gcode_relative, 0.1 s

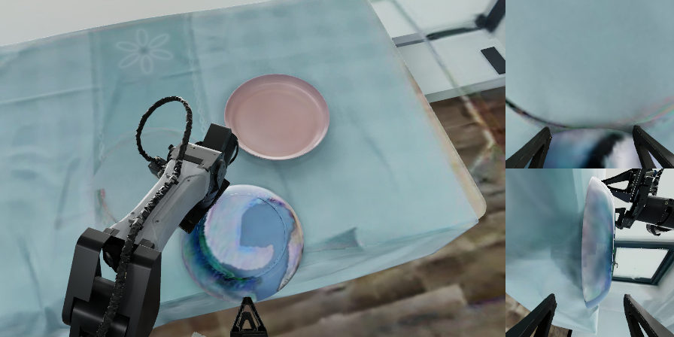R 187 -48 11, 96 -20 -17, 16 -7 98, 75. L 421 9 14, 20 18 -96, 67 -75 0, 89. Camera 54 -25 809, 47 -12 -88, -25 -97 0

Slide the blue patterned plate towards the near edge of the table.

T1 G91 G1 X0.0 Y0.0 Z0.0 A-0.2 B0.0 C-0.2 S74.6
T2 G91 G1 X-1.5 Y-1.9 Z0.3 A-0.1 B0.2 C0.1 S89.4
